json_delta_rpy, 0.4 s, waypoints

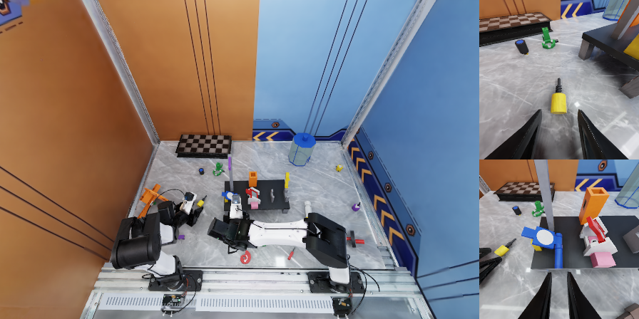R 245 75 104, 85 2 -53, 3 -100 0, 21. L 301 267 27, 75 -44 -49, -50 -87 1, 52. Camera -131 52 897, 64 1 -77, 1 -100 -1

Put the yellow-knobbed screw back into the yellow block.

{"right": {"position": {"x": 0.1, "y": -0.1, "z": -0.3}, "rotation": {"roll": -0.2, "pitch": 0.3, "yaw": 0.4}, "grip": 0.22}, "left": {"position": {"x": 14.0, "y": -1.8, "z": -8.0}, "rotation": {"roll": 0.6, "pitch": -0.4, "yaw": 1.4}, "grip": 0.55}}
